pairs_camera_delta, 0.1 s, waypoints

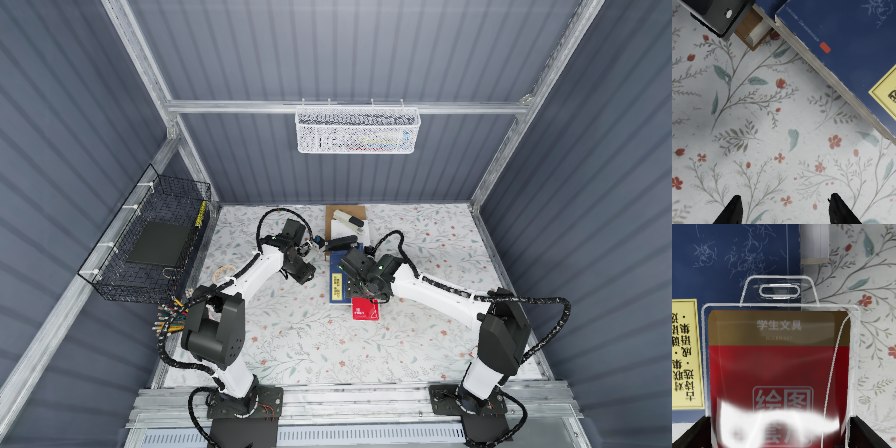R 89 199 842, -4 31 95, 100 6 2, 76. L -101 159 909, 25 41 88, 70 55 -45, 51. Camera 913, 0 -63 -78

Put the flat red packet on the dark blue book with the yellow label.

R: position x=-19 y=+11 z=+5 rotation rx=-1.0 ry=+2.8 rz=-2.9 grip=-3 | L: position x=+0 y=+0 z=+0 rotation rx=+0.2 ry=+0.1 rz=+0.0 grip=+1
